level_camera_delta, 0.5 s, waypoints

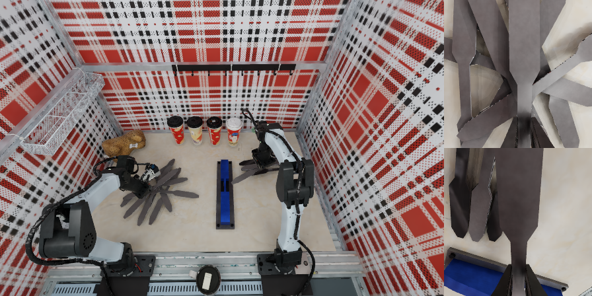R 183 764 522, 0 100 -2, 45 -2 -89, 14. L -344 810 425, 26 93 27, 76 -2 -65, 14. Camera 883, 0 76 64, 100 1 0

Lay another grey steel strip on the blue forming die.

R520504515500518501486 L516470503494467506486
